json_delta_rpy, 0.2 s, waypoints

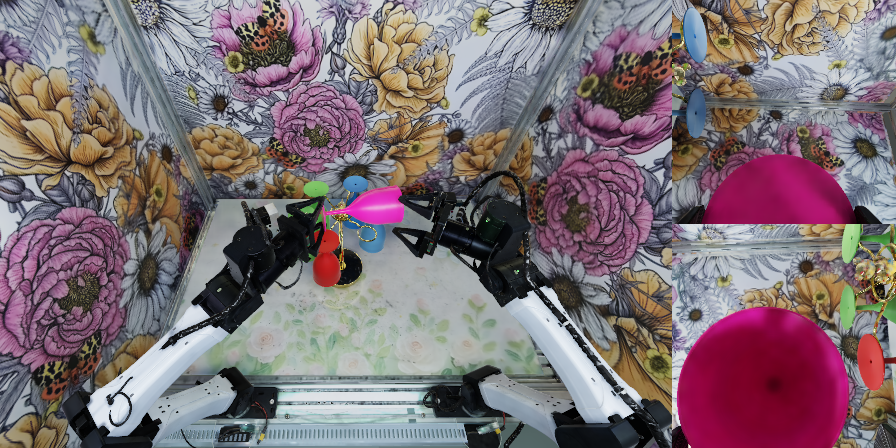R 279 -93 426, 50 87 -3, -4 -1 -100, 93. L 279 82 431, 81 -58 0, 0 1 100, 74. Camera -128 50 878, 65 0 -76, 0 -100 0

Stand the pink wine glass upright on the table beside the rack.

{"right": {"position": {"x": 13.6, "y": 19.6, "z": 13.9}, "rotation": {"roll": 0.4, "pitch": -2.2, "yaw": -1.5}}, "left": {"grip": 0.36}}
